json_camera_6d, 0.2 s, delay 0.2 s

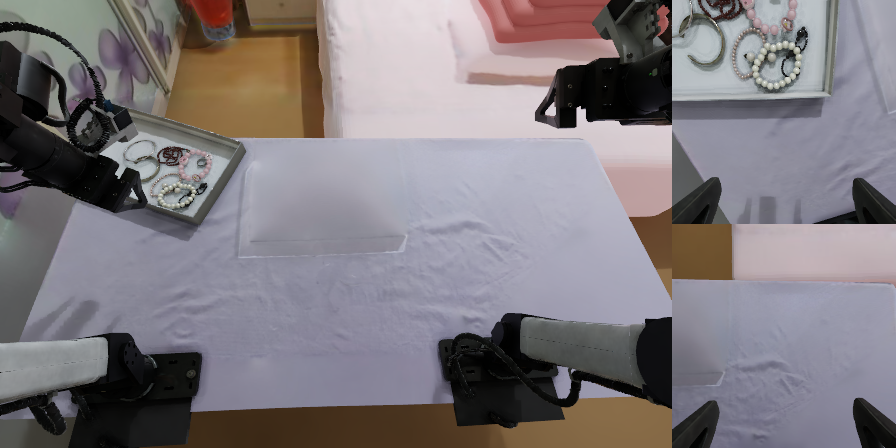R 326 -150 433, -3 -5 100, 100 -4 3, 94. L -361 -51 527, 5 28 96, 94 32 -14, 90. Camera 617, 3 -45 -89
{"right": {"position": [0.326, -0.150, 0.433], "rotation": [-0.037, -0.998, -0.048, 0.999, -0.038, 0.028], "gripper": 0.094}, "left": {"position": [-0.361, -0.051, 0.527], "rotation": [0.346, -0.905, 0.249, 0.937, 0.320, -0.141], "gripper": 0.090}}

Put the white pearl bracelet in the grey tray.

{"right": {"position": [0.326, -0.150, 0.433], "rotation": [-0.036, -0.998, -0.049, 0.999, -0.038, 0.029], "gripper": 0.094}, "left": {"position": [-0.362, -0.050, 0.529], "rotation": [0.341, -0.903, 0.259, 0.939, 0.315, -0.139], "gripper": 0.091}}
